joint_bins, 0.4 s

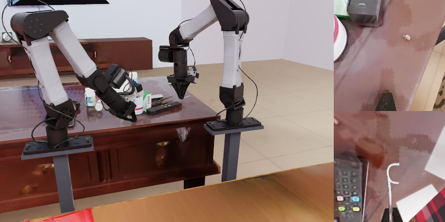R joints 31 93 61 -63 0 88, 219 -177 66, -6 -3 -100, -83 -55 7, 6. L joints -61 78 19 11 3 0, 140 44 15, 28 -60 -75, -89 -46 4, 2. Camera -889 218 424, 90 -27 -34, -29 -96 0

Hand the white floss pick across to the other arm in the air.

128 127 138 117 128 128 2 128 135 124 139 128 128 0
